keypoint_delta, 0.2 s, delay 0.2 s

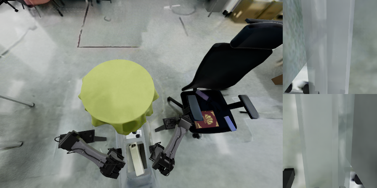R 216 1193 -88, -9 99 -9, -98 -10 -17, 23. L -136 1193 -116, 13 99 -4, -98 12 -17, 23. Camera 1473, 8 90 42, 100 -8 0

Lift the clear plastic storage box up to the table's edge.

R516434454475498495519502502 L516433454530497502484502494
